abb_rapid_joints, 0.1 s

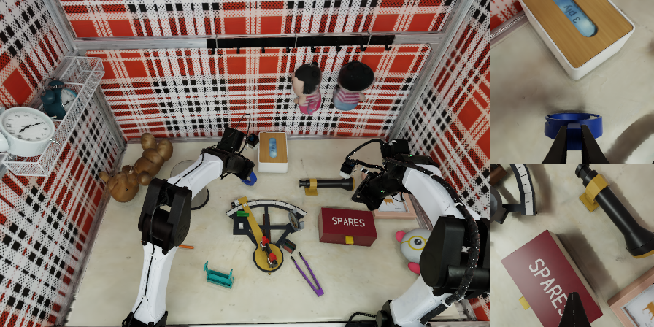R joints -6 95 76 -58 -21 -55, 354 -287 146, 25 32 -91, 77 -64 -2, 0. L joints -24 129 105 -29 8 13, 523 48 97, 48 -36 -80, -63 -78 -3, 12. Camera -124 52 898, 64 0 -77, -1 -100 -1
T_ROB_R: MoveAbsJ [-6.3,94.7,75.8,-57.8,-20.9,-54.7], vmax, fine, tool0;
T_ROB_R: g_MoveTo 0.0;
T_ROB_L: MoveAbsJ [-23.7,129.1,104.8,-29.1,7.8,12.9], vmax, fine, tool0;
T_ROB_L: g_MoveTo 11.7;

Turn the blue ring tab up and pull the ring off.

T_ROB_L: MoveAbsJ [-23.2,130.1,105.4,-28.4,9.6,12.7], vmax, fine, tool0;
T_ROB_L: g_MoveTo 0.0;
